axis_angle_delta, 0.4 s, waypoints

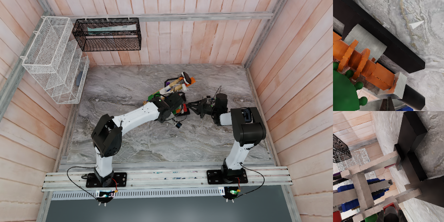R 382 -144 86, 45 86 -26, -39 -8 -92, 15. L 330 12 109, 50 6 -87, -66 67 -34, 0. Camera -148 -5 966, 49 0 -87, -2 -100 -1

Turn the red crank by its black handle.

right position: -0.5 -0.7 -3.1; rotation: -0.21 0.84 -0.49 5.6; gripper: 1.0
left position: -0.5 0.3 -1.6; rotation: 0.39 0.92 -0.04 2.7
